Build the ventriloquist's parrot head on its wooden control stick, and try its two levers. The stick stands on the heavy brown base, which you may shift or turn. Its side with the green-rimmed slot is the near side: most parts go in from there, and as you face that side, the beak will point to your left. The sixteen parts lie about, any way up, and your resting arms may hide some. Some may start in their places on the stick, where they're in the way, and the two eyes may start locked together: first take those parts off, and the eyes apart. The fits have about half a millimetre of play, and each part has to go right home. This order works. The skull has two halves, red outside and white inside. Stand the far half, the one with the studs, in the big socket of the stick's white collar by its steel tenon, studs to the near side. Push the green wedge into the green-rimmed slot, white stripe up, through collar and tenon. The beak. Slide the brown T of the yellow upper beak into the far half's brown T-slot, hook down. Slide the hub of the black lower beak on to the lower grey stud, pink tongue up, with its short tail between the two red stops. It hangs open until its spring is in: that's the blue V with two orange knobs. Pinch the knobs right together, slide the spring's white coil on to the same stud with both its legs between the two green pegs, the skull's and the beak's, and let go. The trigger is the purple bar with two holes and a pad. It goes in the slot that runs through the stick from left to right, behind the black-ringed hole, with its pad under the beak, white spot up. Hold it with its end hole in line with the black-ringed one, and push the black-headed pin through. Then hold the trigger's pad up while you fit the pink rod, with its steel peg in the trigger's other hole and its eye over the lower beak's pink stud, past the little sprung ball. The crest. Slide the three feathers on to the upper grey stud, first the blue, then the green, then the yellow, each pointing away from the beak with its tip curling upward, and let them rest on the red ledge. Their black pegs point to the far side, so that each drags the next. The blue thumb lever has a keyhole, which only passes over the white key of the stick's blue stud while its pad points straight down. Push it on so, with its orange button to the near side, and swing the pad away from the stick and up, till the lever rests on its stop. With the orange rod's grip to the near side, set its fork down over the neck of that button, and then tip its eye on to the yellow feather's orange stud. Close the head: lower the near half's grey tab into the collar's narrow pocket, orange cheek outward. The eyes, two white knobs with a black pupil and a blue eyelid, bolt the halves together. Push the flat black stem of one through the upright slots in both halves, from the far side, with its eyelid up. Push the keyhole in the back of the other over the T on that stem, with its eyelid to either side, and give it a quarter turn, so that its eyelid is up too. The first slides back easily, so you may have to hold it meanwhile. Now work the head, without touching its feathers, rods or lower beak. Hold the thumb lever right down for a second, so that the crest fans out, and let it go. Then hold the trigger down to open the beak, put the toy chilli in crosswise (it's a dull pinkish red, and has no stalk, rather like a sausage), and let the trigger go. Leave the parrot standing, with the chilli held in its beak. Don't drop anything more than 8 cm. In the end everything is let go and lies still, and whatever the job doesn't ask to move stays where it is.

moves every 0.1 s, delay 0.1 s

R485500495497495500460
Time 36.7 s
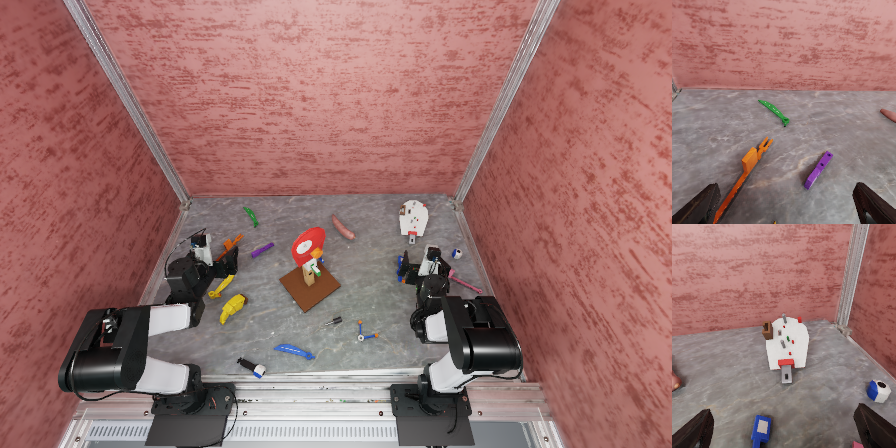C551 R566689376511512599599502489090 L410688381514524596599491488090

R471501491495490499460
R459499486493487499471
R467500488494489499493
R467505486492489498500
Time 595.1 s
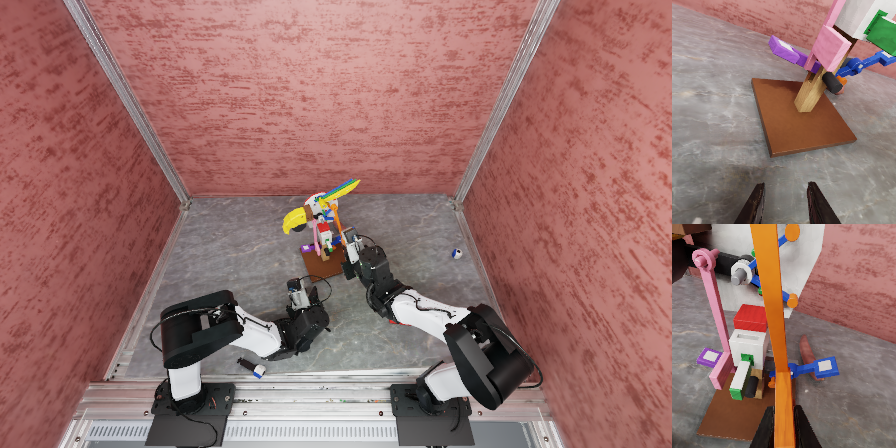C551 R507679377461530587589488544009 L479708355507533594595470503027

R484489513512504518492
R484491511510503516492
R488487508509502513492
R489488508508501511492
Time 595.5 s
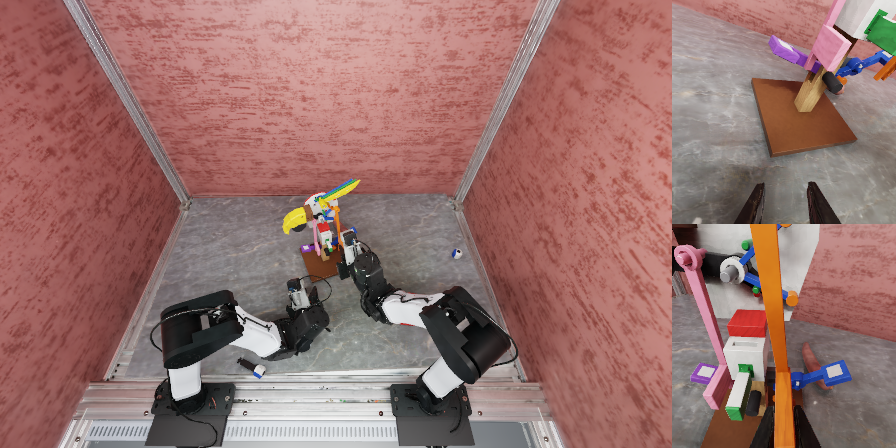C551 R504683379462523590591494540009 L479708355507533594595470503027

R489488508507501510492
R488492509506500509492
R488493508506500508492
R487489509506500508492
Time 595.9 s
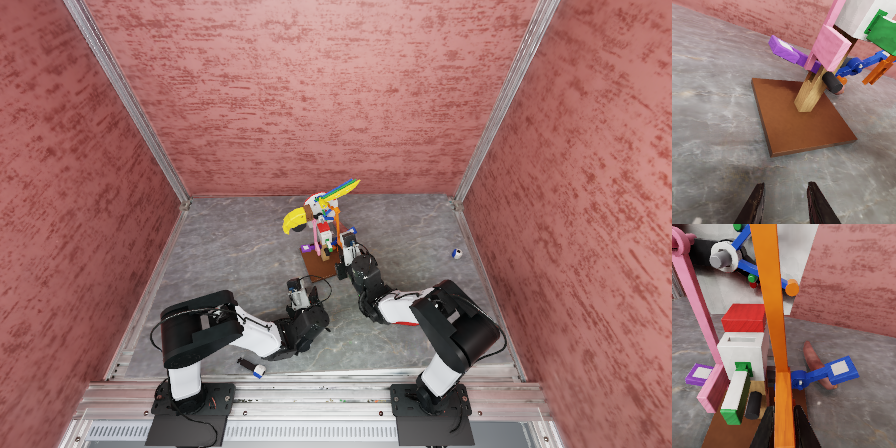C551 R503686381463523590592496539009 L479708355507533594595470503027

R487486509507500508492
R486485510507500508492
R486484510507500509492
R487482509508500509492
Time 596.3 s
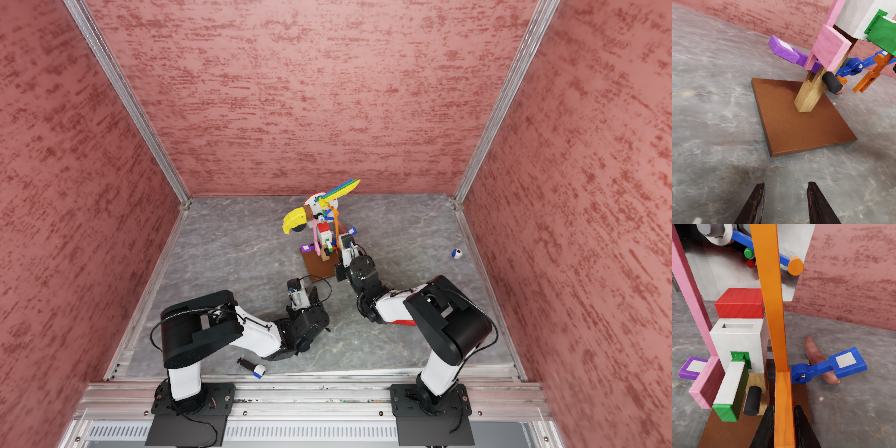C551 R502689381463524590592496539009 L479708355507533594595470503027

R488479508508500509492
R488478507508499508492
R488478507508499508492
R489478507508499508492
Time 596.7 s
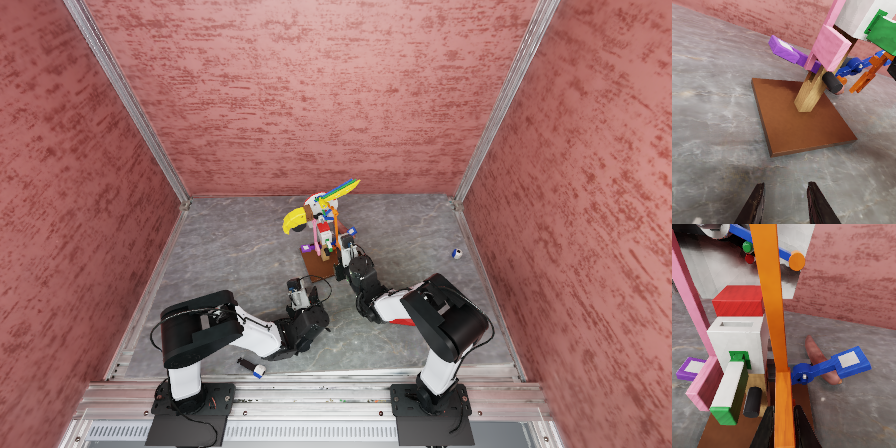C551 R502690382463524590592497538009 L479708355507533594595470503027

R489478507508499508492
R490480506507499507492
R493484503506500506492
R497489502504500504492
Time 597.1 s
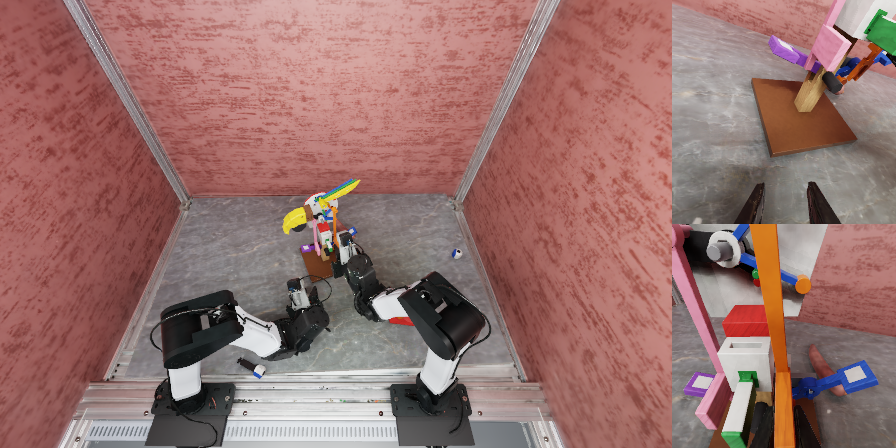C551 R500686383462519591592499539009 L479708355507533594595470503027

R499494501502500502492
R501497501
hold
hold
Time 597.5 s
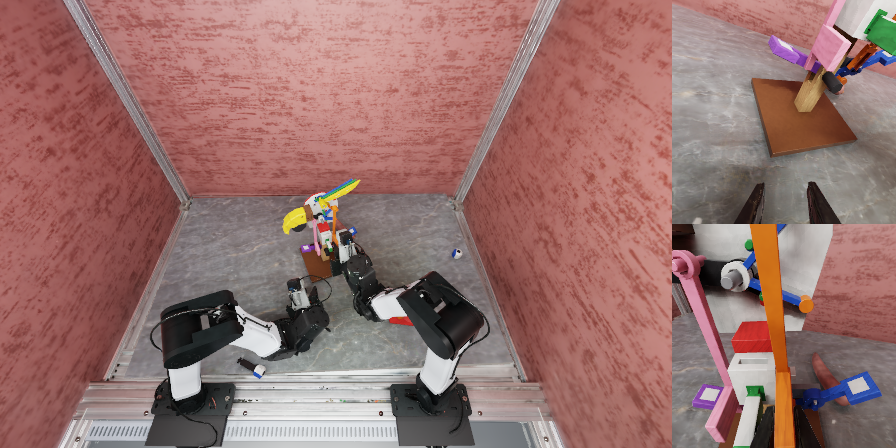C551 R499684383461515591592501539009 L479708355507533594595470503027

hold
R502504504499501499492
R502507507498502499492
R501509509498502498492
R501512508497502497492
R502512507497502497492
R503512505497501498492
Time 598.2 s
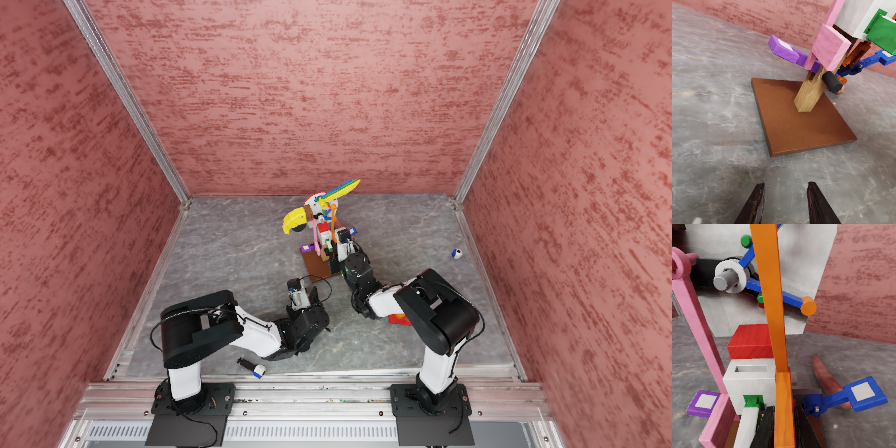C551 R498685385462515591592501538009 L479708355507533594595470503027

R502514503497500498492
R503515502497500498492
R503516503497500498492
R503516502497500498492
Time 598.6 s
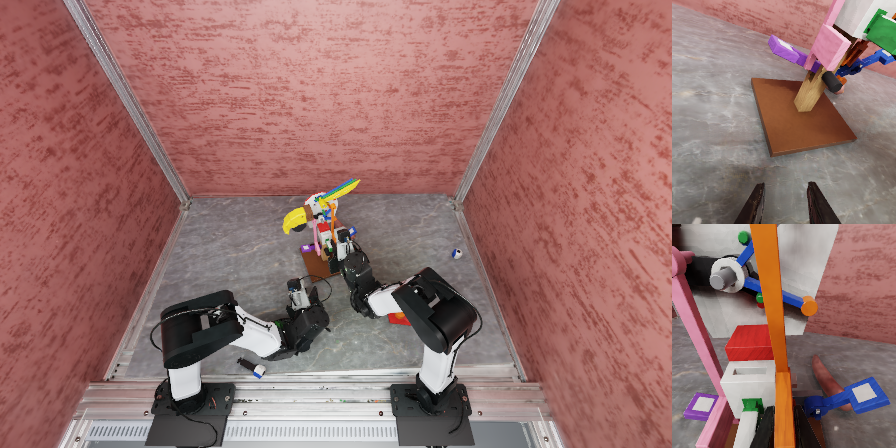C551 R498685386463514592593501538009 L480708355507533594595470503027

R503516502496500497492
R503516501496500497492
R503516501496500497492
R503516501496500497492
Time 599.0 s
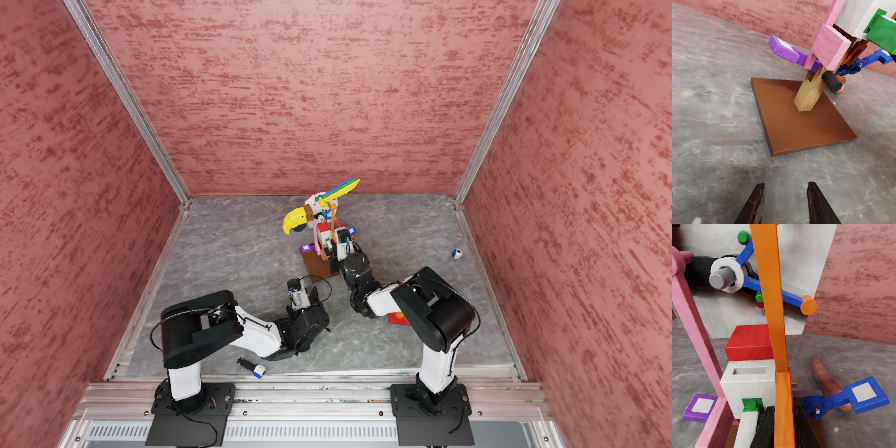C551 R498685386463514592593501537009 L480708355507533594595470503027

R503516501496499497492
R503516501496499497492
R503516501496499497492
R503516501496500497492
R503516501496500497492
R504517502495500496492
R504517503494499496492
R504518503494499496492
R504518503494499496492
R505519503494499496492
R504519503494499496492
R504519503494499496492
R504520504494500496492
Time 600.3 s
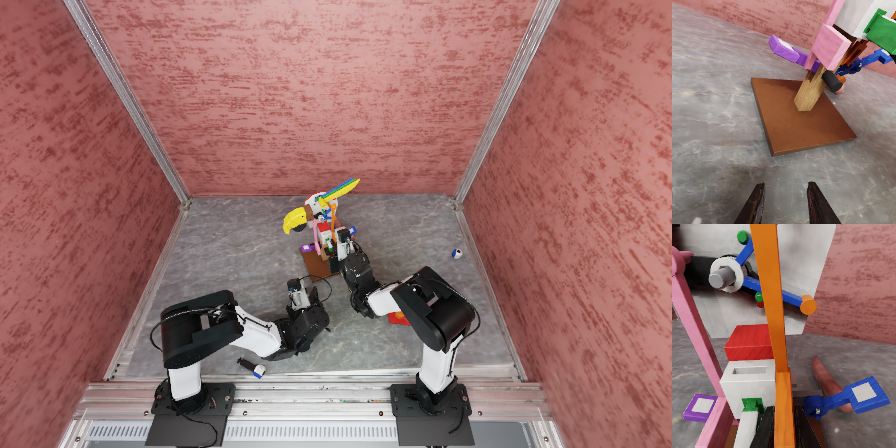C551 R498685386462514592593501538009 L480708355507533594595470503027

R505520503494500496492
R505520503494500496492
R505520502494500496492
R505520502494500496492
R504519502494500496492
R504519503494500496492
R504520503494500496492
R505520503494500496492
R505521503494500496492
R505521502494500496492
R505522502494500496492
R505522502494500496492
R505523502494500496492
R505522502494500496492
R505522502494500496492
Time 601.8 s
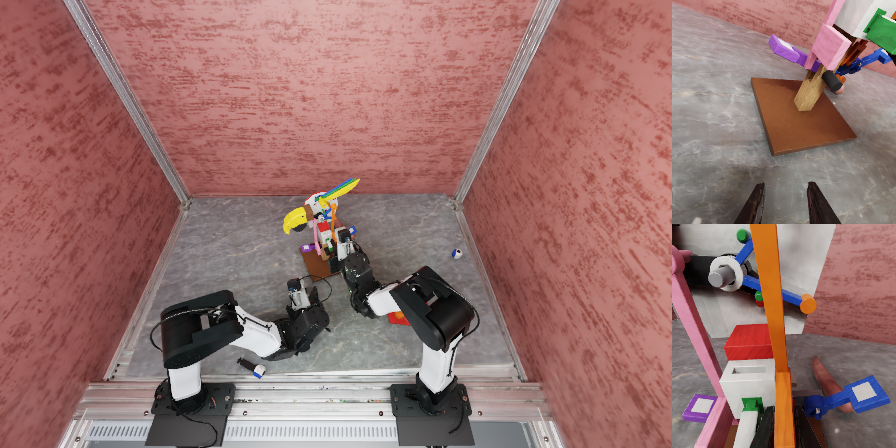C551 R498685387462513592593502538009 L480708355507533594595470503027

R505522502494500496492
R505522502494500496492
R504522501494500496492
R505522501493500496492
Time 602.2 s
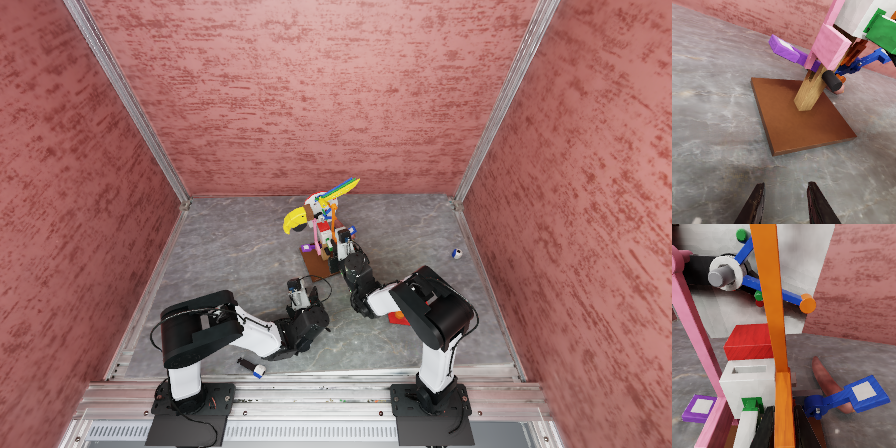C551 R498685387462513592593502538009 L480708355507533594595470503027

R505522501493499496492
R500518500493499495492
R496514498493499495492
R499514499493499495492
R502513501494499496492
R503511501495499497492
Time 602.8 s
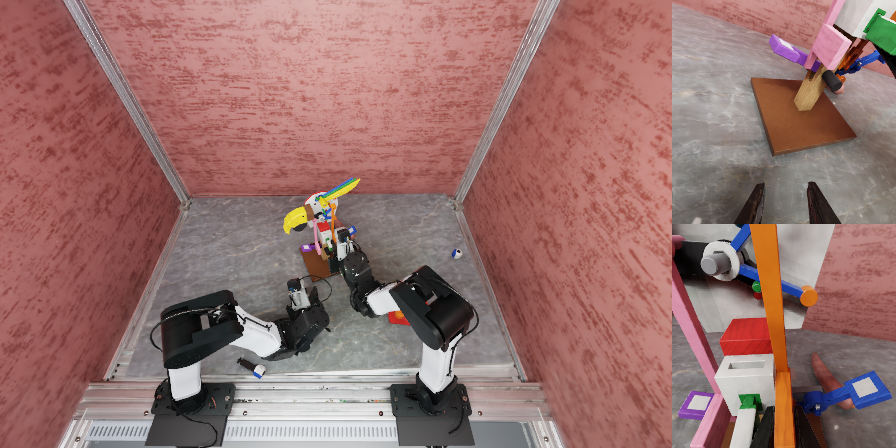C551 R498687387463516592593501537009 L480708355507533594595470503027

R502511500495499497492
R502511500496499497492
R503510499496499498492
R503508499497499498492
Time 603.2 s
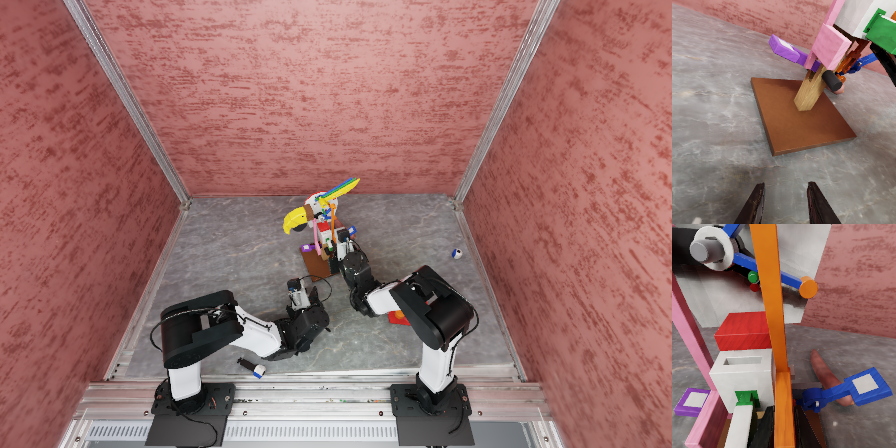C551 R498688387463518591593501537009 L480708355507533594595470503027

R503508500497499498492
R503508500497499498492
R504508500497499498492
R504508499497499498492
R503508499497499498492
R503508500497498498492
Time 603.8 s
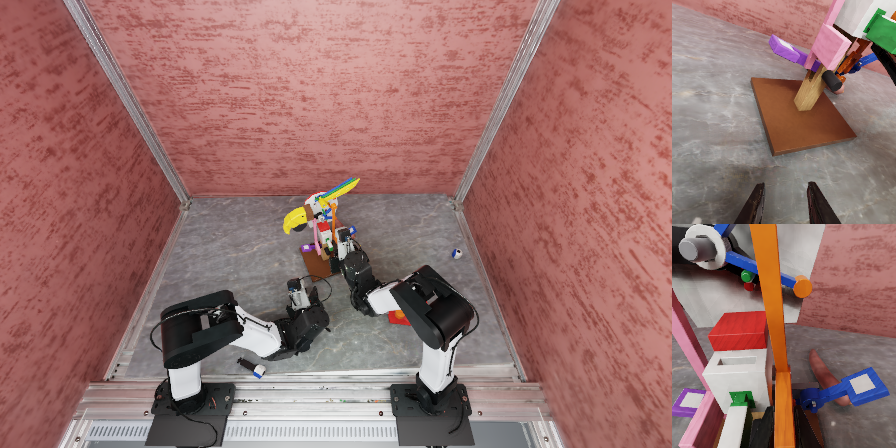C551 R499688388464518591593501537009 L480708355507533594595470503027

R503508499497498498492
R503508499497499498492
R501509498497499498492
R501510497497499498492
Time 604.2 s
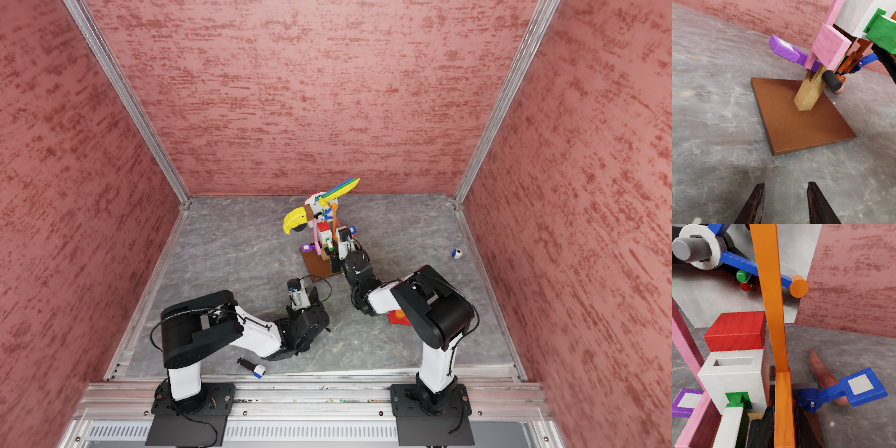C551 R499688388463518591593501537009 L480708355507533594595470503027

R501510497498499498492
R501510497
R501510497
R501510497
R501509497
R501509497
R501508497
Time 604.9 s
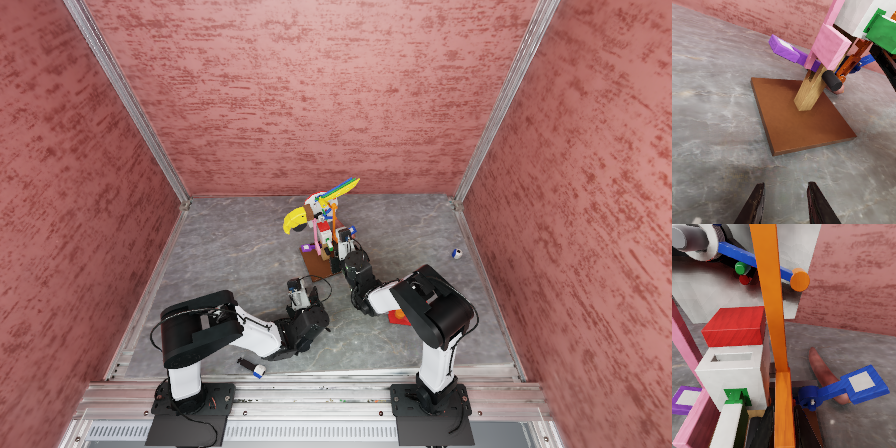C551 R499689388463519591593501537009 L480708355507533594595470503027

R501506498
R501504499
R501503499
R501503499
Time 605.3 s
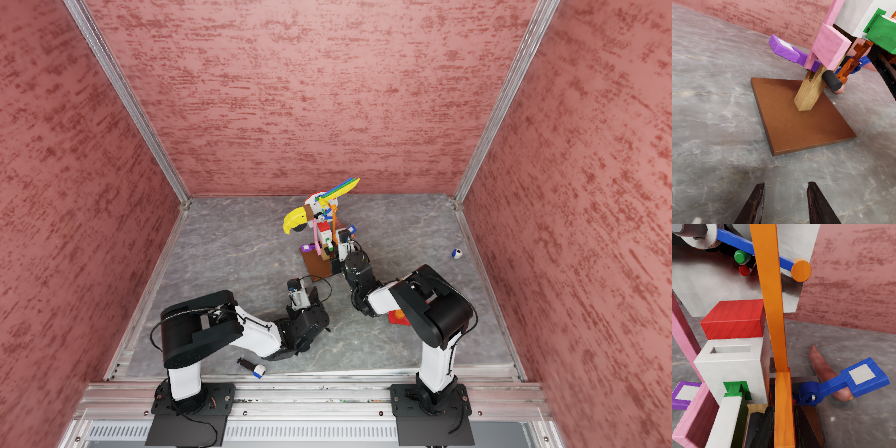C551 R499690387463519591593501538009 L480708355507533594595470503027

R501503499
R501503499
R501503499
R501503499
R501503499
R501503499
R501503499
R501503499
R501503499
R500503499
R500503500
R501503500
R500503500
R500503500
R500503500
R500503500
R498500499
R496497498499499500492
R496498499
R497499499
R498499500
R498500500
R498500501
R497500501
R498500501
R499500501
R499500500
R498500499
R497500498
R497500498
R497500499
R498500500
R498500500
hold
R498501500
R499502500
R499503500
R499504500
R499504500
R499503500
R499503500
R499503500
R499503500
R499504500
R499503500
R499503500
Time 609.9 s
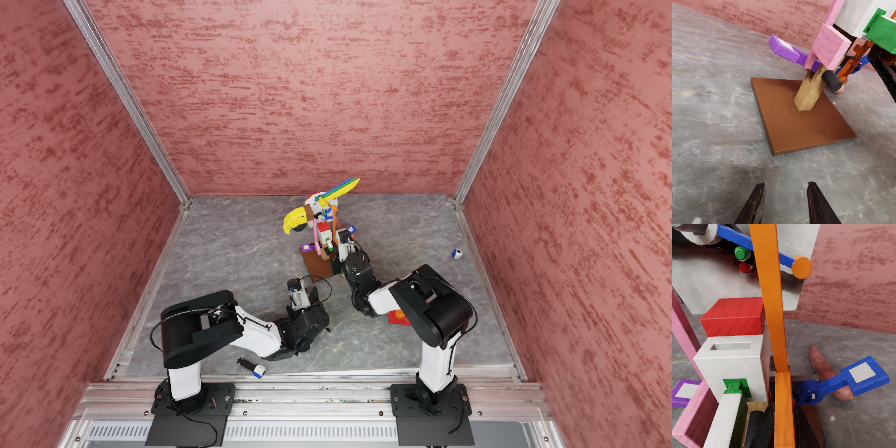C551 R499690387463520591593501538009 L480708355507533594595470503027

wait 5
R499502501498497498492
R499504502496494496492
R499507502496494496492
R498507500498495497492
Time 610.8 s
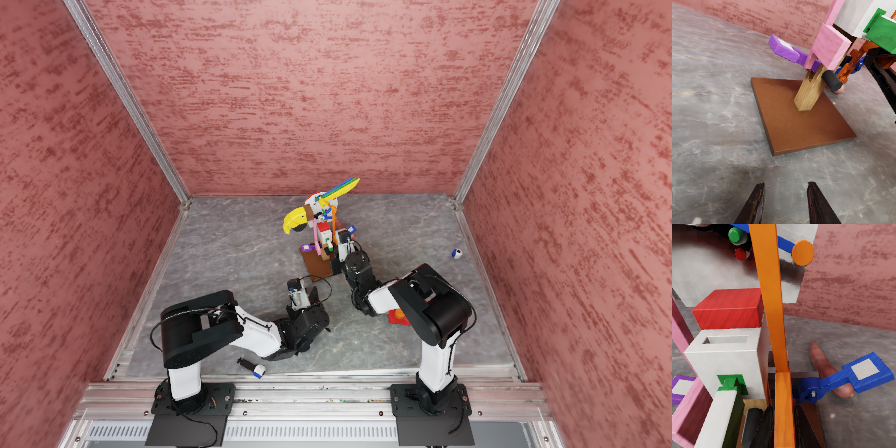C551 R499692388462522590592500539009 L480708355507533594595470503027

R498504499500496499492
R499505501
R500507501
R500504500
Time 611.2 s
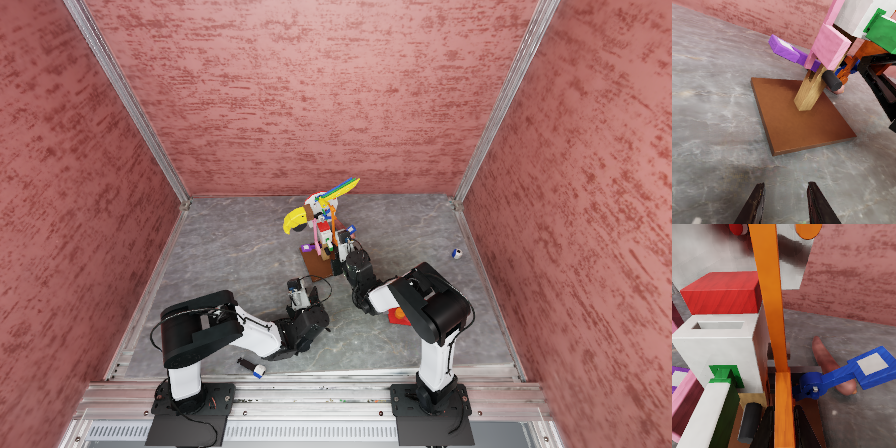C551 R499694388461525589591500541009 L480708355507534594595470503027

R500502500
R500502500
hold
hold
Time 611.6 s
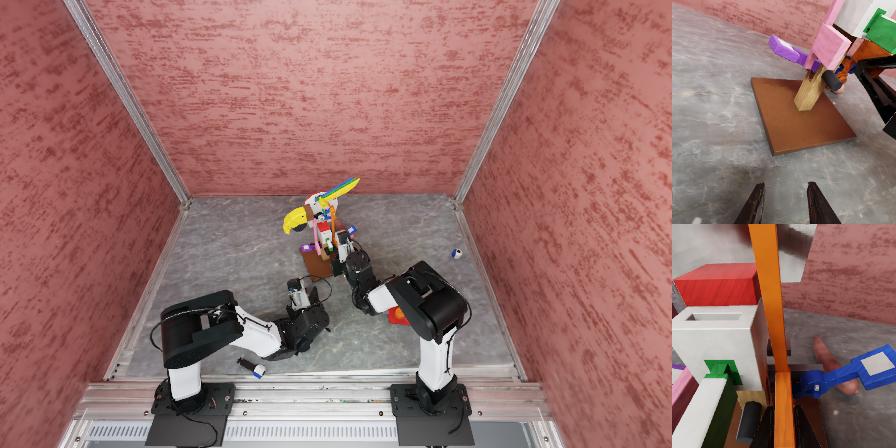C551 R499695388460524589591500541009 L480708355507534594595470503027

hold
hold
hold
R499501498
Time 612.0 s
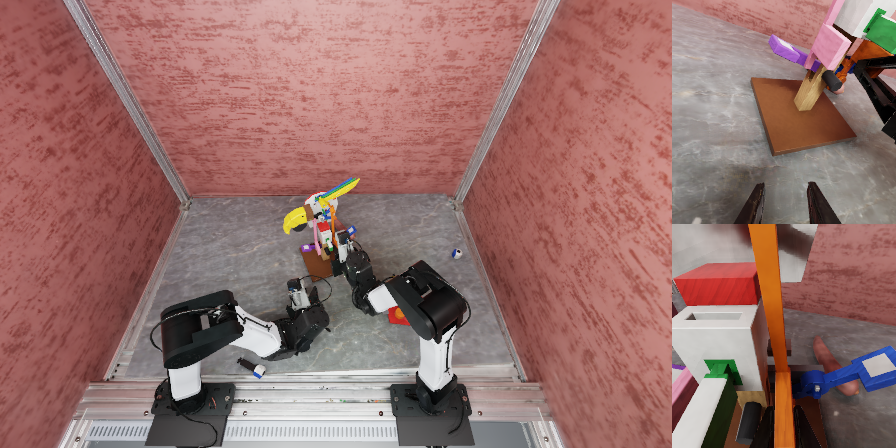C551 R499695388460524589591500541009 L480708355507534594595470503027

R499501498
hold
hold
hold
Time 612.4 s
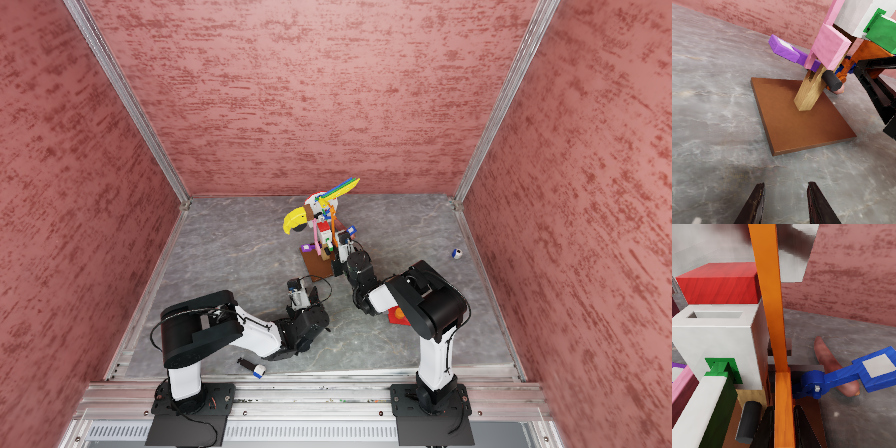C551 R499695388459523588591499542009 L480708355507534594595470503027

hold
R500500501498502500492 L502488503502505503500
R500499502496504500492 L505476506504511506500
R500499502496504499492 L509467506506518509500
R500499502496504499492 L511459506507522510500
R501500501497503499492 L511463504507520510500
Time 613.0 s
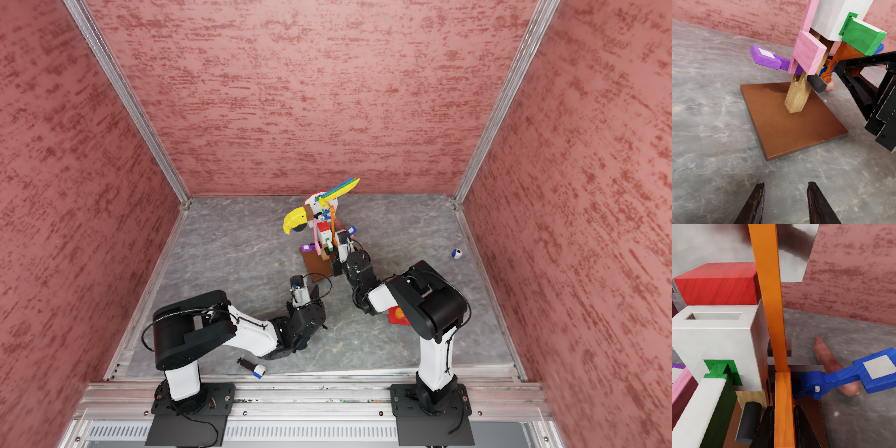C551 R499695389459524588591500542009 L481705356513533593597476495027

R501500501497503500492 L511471501506519510500
R501500501497503500492 L509479499505517509500
R501500501497503500492 L506483499504516509500
R501500501498503500492 L506477501505517511500
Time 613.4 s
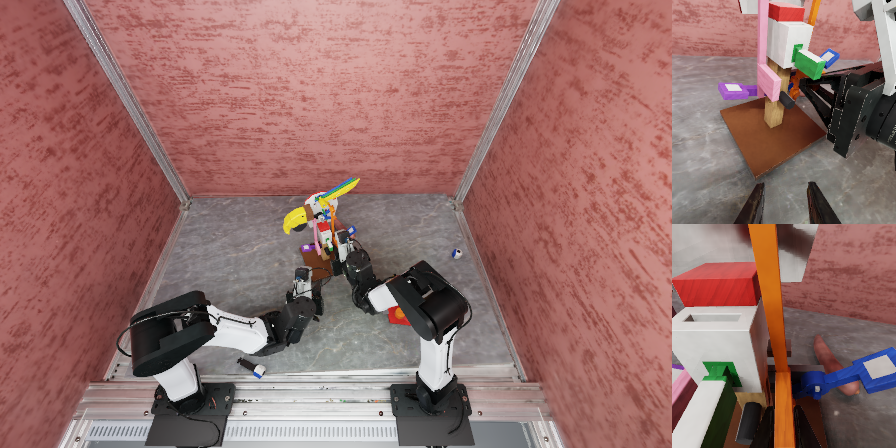C551 R499695389460525588591500541009 L484696357528531591596488475027

L506471501506519513500
L505468501506521515500
L506469500507523516500
L507469499507524517500
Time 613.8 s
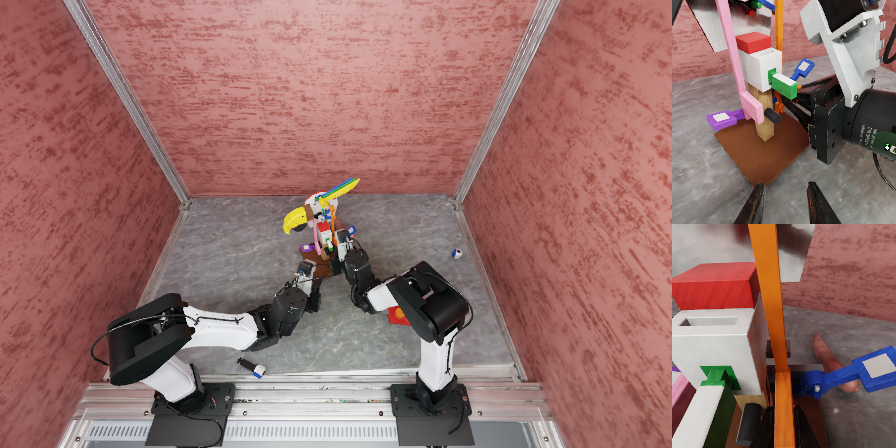C551 R499695389461526588592501540009 L485689358538531587591501459027

L509468499507524516500
L509461502509521514500
L506459504510517511500
L504462505510513508500
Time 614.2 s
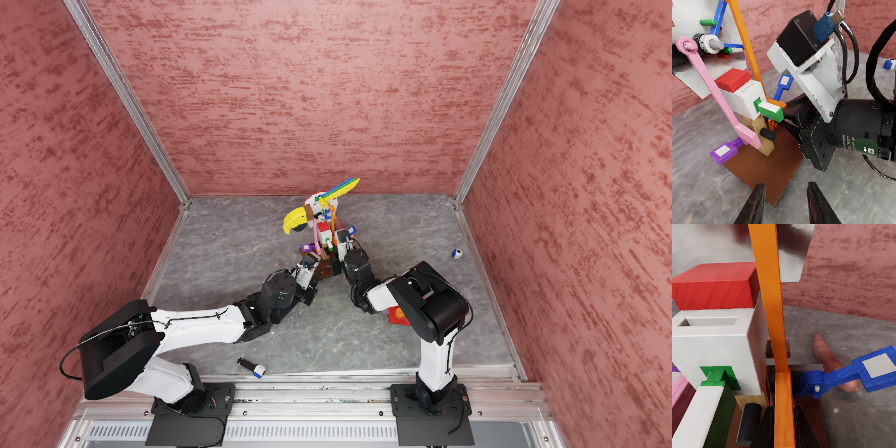C551 R499695389461526588592501540009 L486680359549533581581518444027

L502467504509511506500
L502471504508509504500
L502472504507507502500
L502471503507506500500
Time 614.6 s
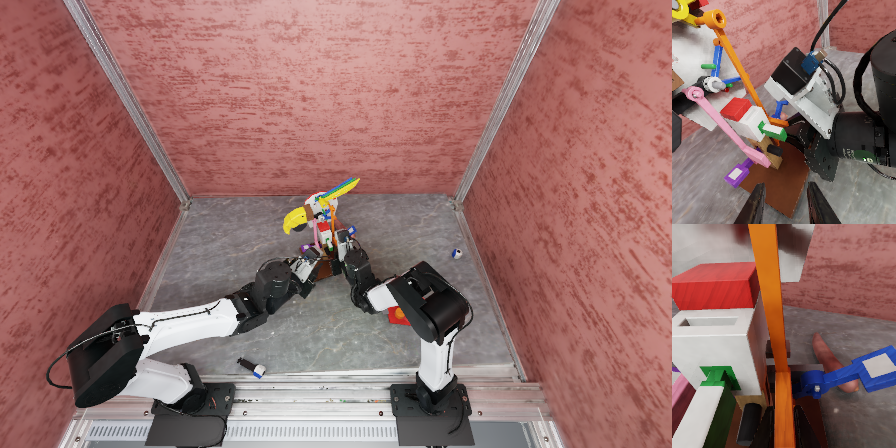C551 R499695389461526588592501540009 L486674360553532578574527438027

L501472503506504499500
L500472503506504498500
L500472504506503498500
L500472504506503498500
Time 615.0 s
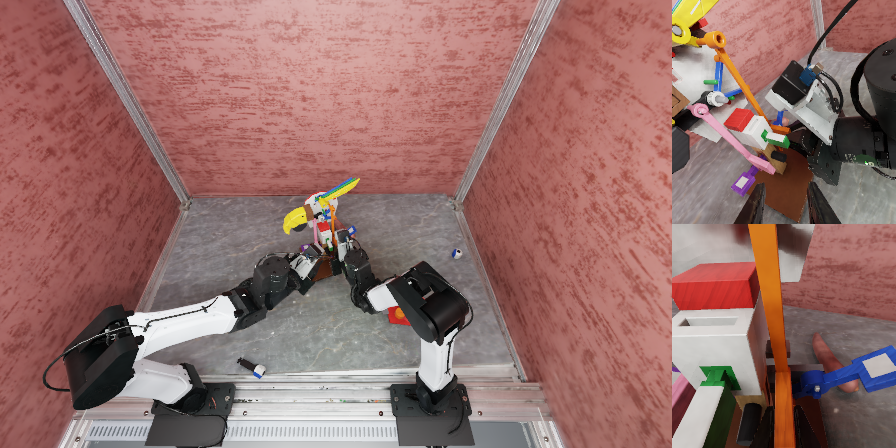C551 R499695389461526588592501540009 L486671361555532577570532436027

L500472503506503497500
L500474502506503497500
L500477501505502496500
L500479501504502496500
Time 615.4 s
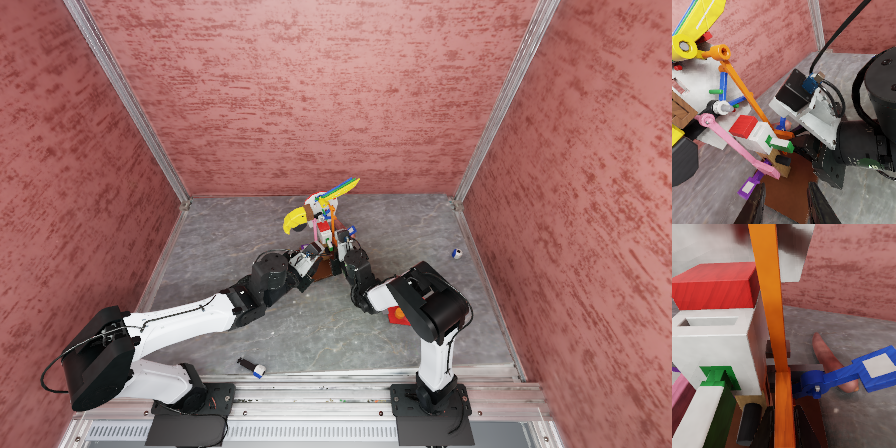C551 R499695389461526588592501540009 L486669362556531577568535436027

L500479501504501495500
L500479501504501495500
L500478502504501495500
L500480502504501495500
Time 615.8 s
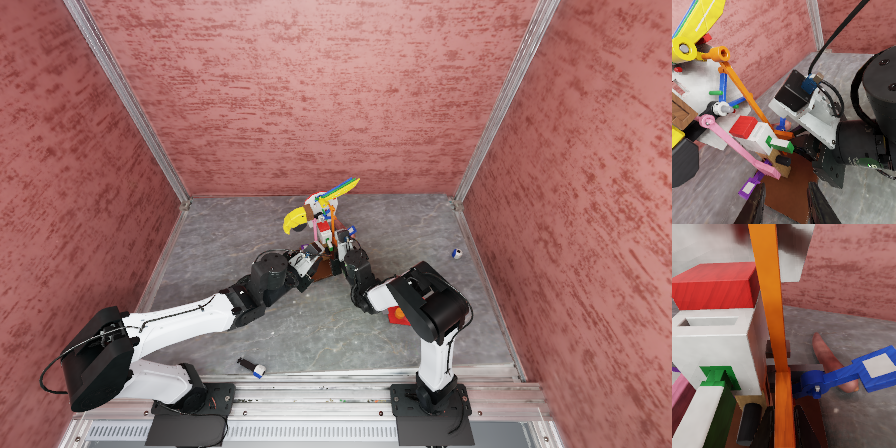C551 R499695389461526588592501540009 L486669362556531576568535435027

L501486502503501496500
L501494500
L502498500
hold
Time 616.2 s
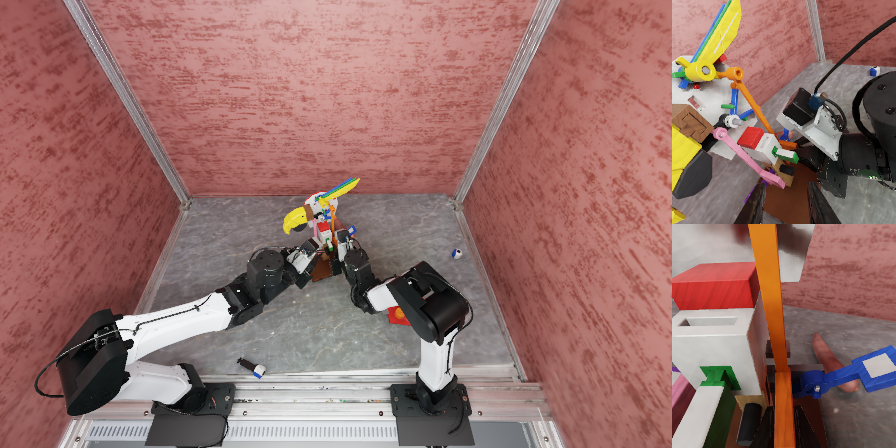C551 R499695389461526588592501540009 L486664362558527577569534436027

hold
hold
hold
L500502500
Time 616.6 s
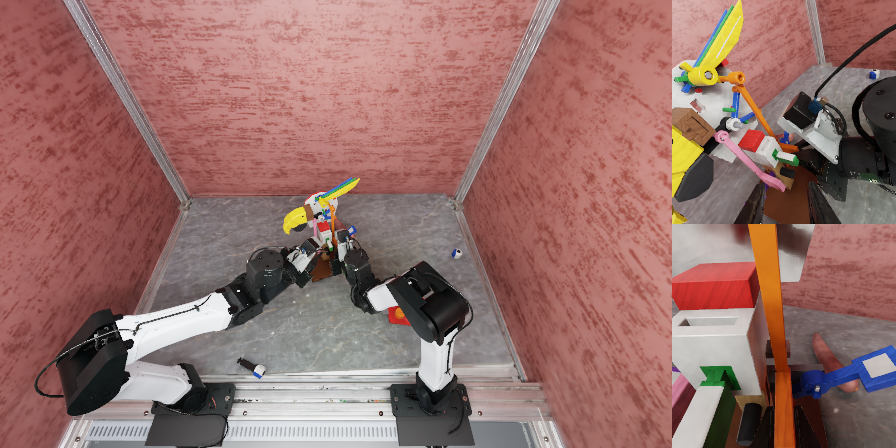C551 R499695389461526588592501540009 L486663362559526577569534436027

L500502500
L500503500
L500503500
L500503500
L500502500
L500502500
L500502500
L500502500
L500502500
L500502500
R501499501 L500502500
R502499502500499499492 L500502500
R502499502
L500502500
R499499501499499499492
L500502500
R500498501
R500498501
hold
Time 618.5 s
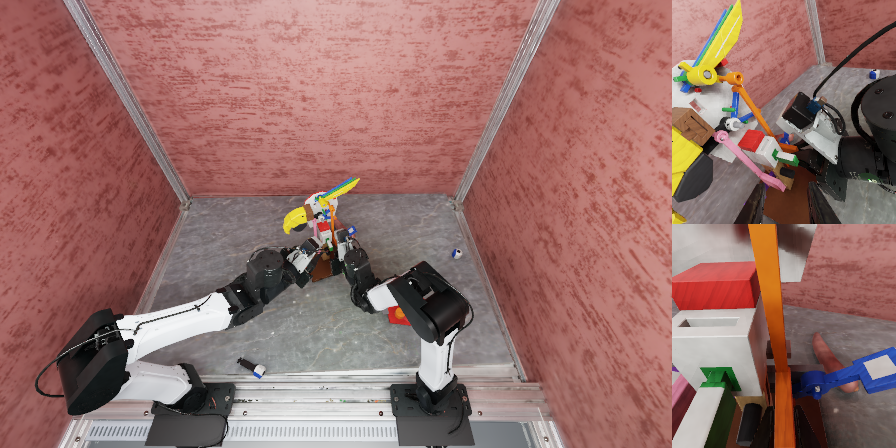C551 R499695389461527588592500540009 L486663362559526577569534436027

R500499501
hold
R500500501
hold
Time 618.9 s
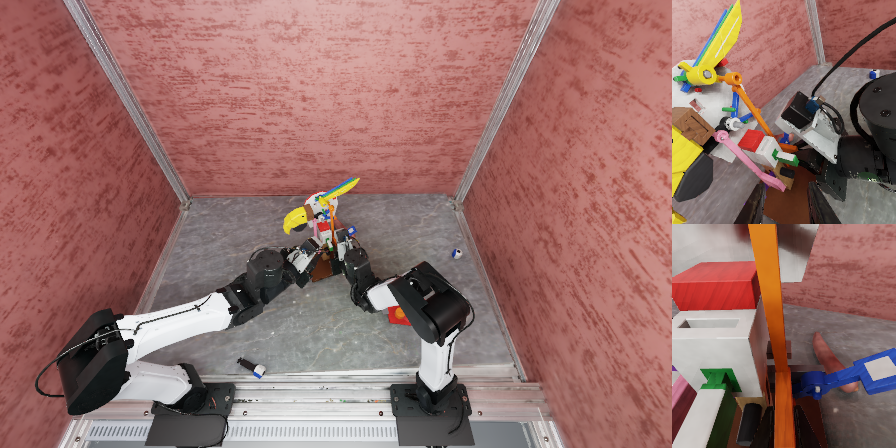C551 R499695389461528588592500540009 L486664363559526577569534436027

R500499501
hold
hold
R500499501499500500492
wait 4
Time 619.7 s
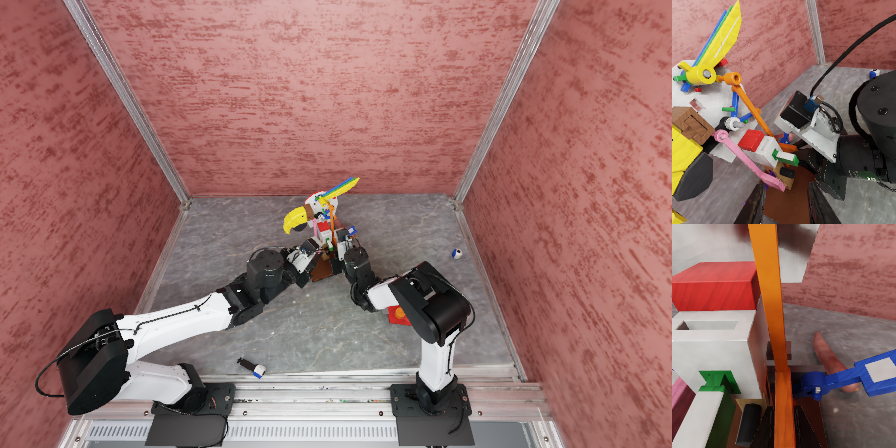C551 R499695389461528588591500541009 L486664363559526577569534436027

hold
hold
hold
R500499501499500500492
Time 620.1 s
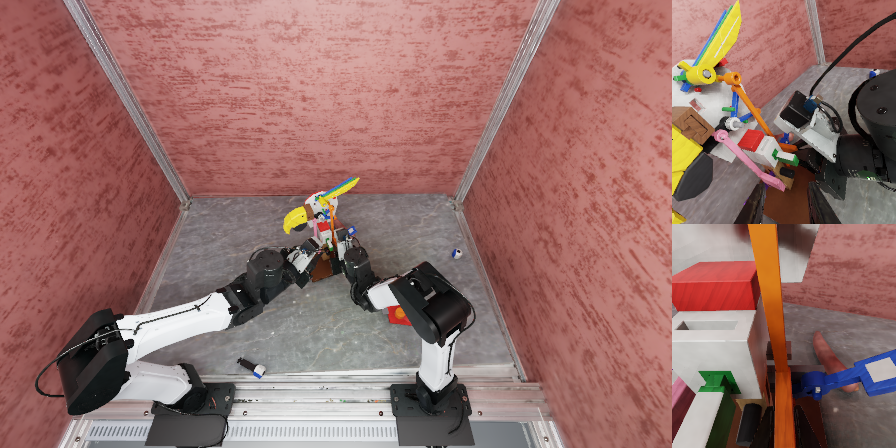C551 R499695389461529587591500541009 L486664362559526577569534436027

R500498501498501499492
R499498502497501499492
R499498502
R499498502498500500492
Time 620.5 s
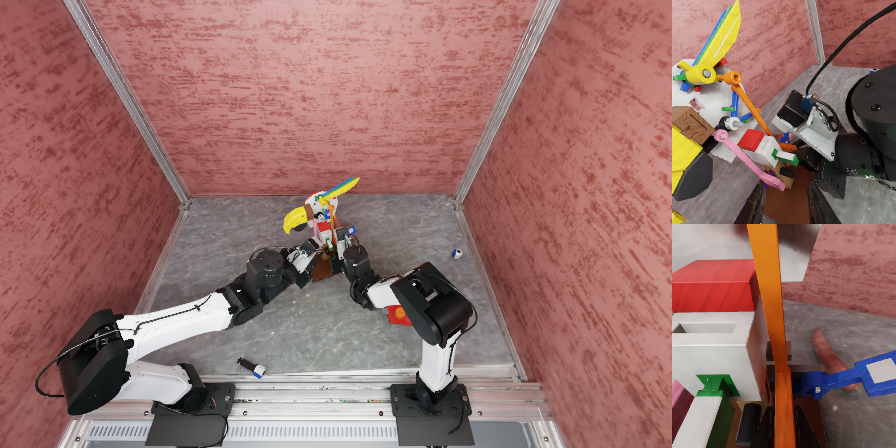C551 R499695389462532587591500541009 L486664362559526577569534436027

R499497502498500500492
R499497501
R499497502
R499497502
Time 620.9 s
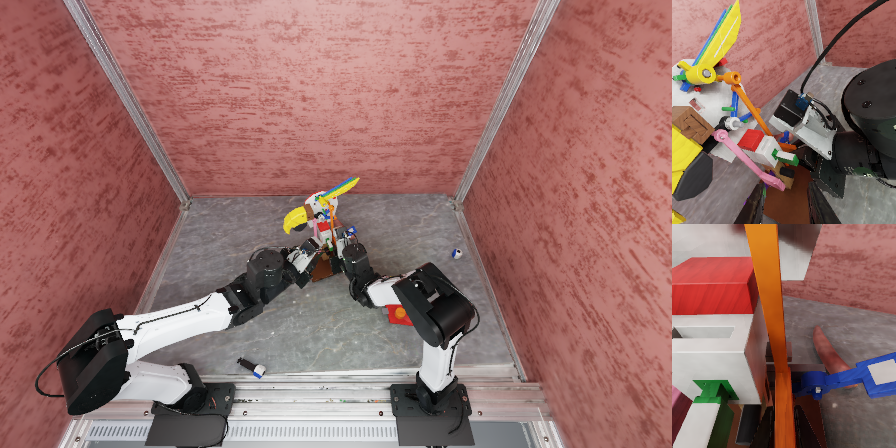C551 R498695389462534586591499541009 L486664362559526577569534436027

R499497502
R499497502
R499497502
R499497502
R499497502
R499497500
R498498498501500500492
R499498497
R499498497
R499498497
R499498497
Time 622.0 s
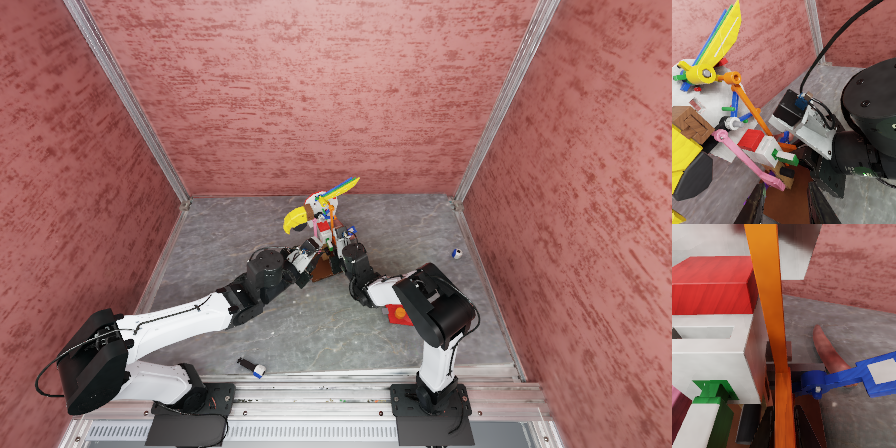C551 R499695389462535586591499540009 L486664362559526577569534436027

R498498497
R499498497
R499498497
R501498498
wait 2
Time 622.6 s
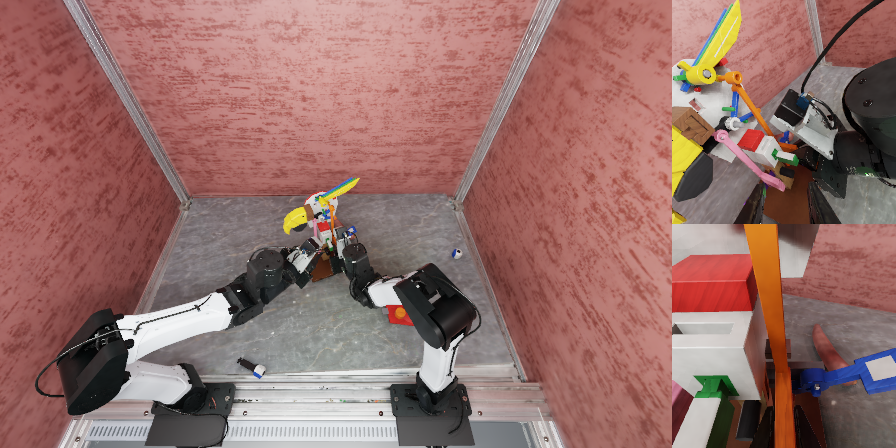C551 R499695389462535586591499540009 L486664362559526577569534436027

hold
hold
hold
hold
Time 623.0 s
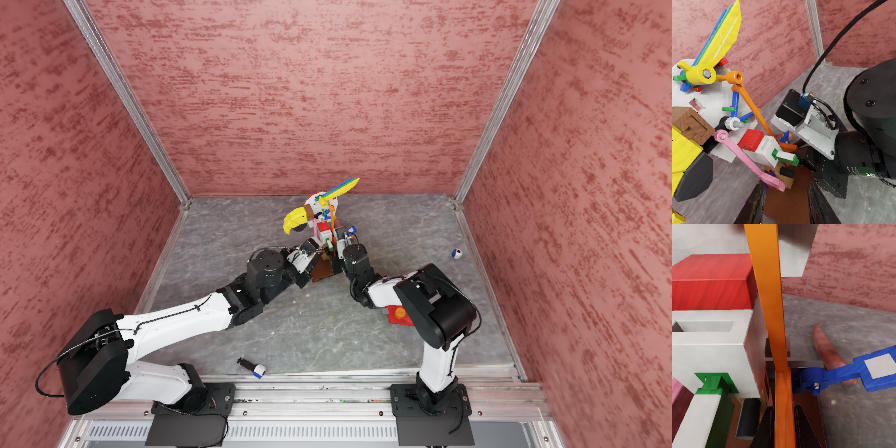C551 R499695389462535586591499540009 L486664362559526577569534436027

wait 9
R499498501501501499492
R499497501
R500497501502501499492
R500496501
R500497501
R500496502
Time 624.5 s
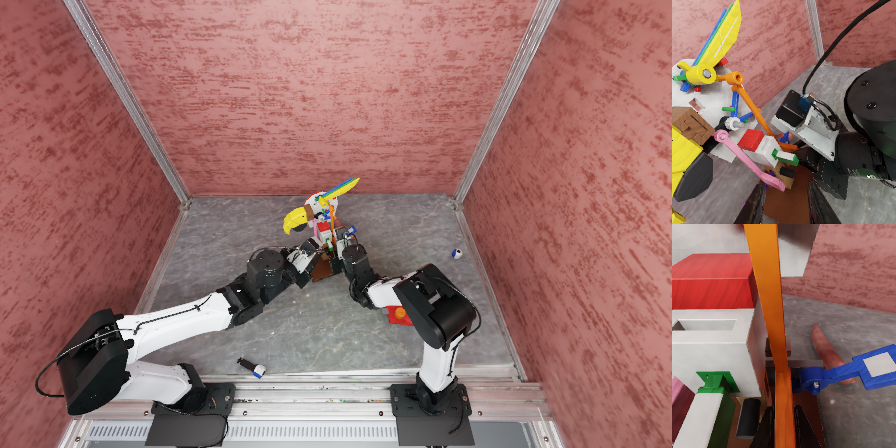C551 R499695388463535586592499540009 L486664362559526577569534436027

R500497501
R500497501
R500497501
R500497501
R500497502
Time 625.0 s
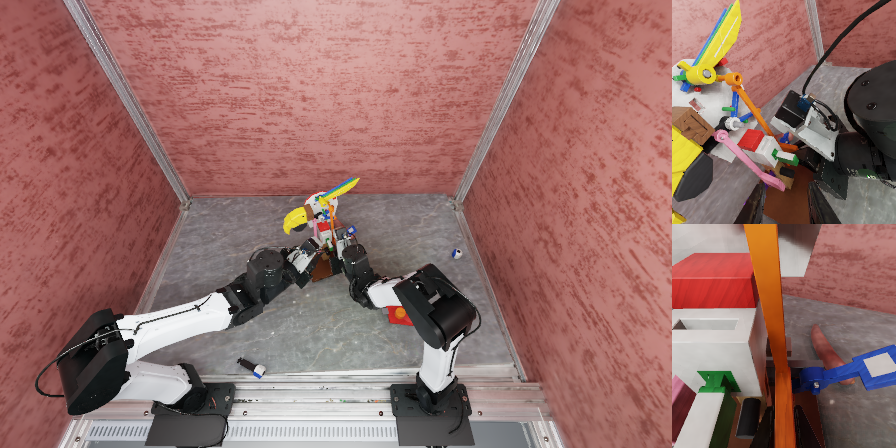C551 R499695388463535586592498540009 L486664362559526577569534436027

R500497501
R500497501
R500497501
R500497501
R500497501
R500497501
R500497501
R500497501
R500497501
R500497501
R500497501
R500497501
R500497501
R499497501
R500497501
R500497501
R499497501
R499497501
R500498501
R500498501
R501497502
R502497503
R501497503
R500497502
R499497501
R499497502
R499497502
R499497502
R499497502
R499497501
R499497501
R499497501
hold
